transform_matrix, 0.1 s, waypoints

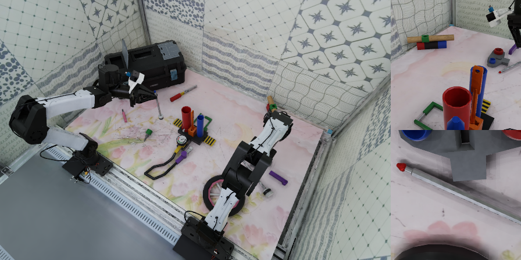R 345 -315 105, -16 12 -98, -11 -99 -10, 28. L 312 153 243, 49 -85 -17, -87 -50 0, 7. Camera -131 -339 964, 46 30 -84, 54 -84 0
right matrix: 0.981 -0.111 -0.158 0.345 -0.092 -0.988 0.122 -0.315 -0.170 -0.105 -0.980 0.105; gripper: 0.028
left matrix: 0.084 -0.867 0.491 0.312 -0.147 -0.499 -0.854 0.153 0.986 -0.001 -0.169 0.243; gripper: 0.007

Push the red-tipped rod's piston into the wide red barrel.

right matrix: 0.944 0.286 -0.166 0.358 0.289 -0.957 -0.007 -0.299 -0.161 -0.042 -0.986 0.108
left matrix: 0.084 -0.866 0.493 0.312 -0.150 -0.500 -0.853 0.152 0.985 -0.002 -0.172 0.243; gripper: 0.000
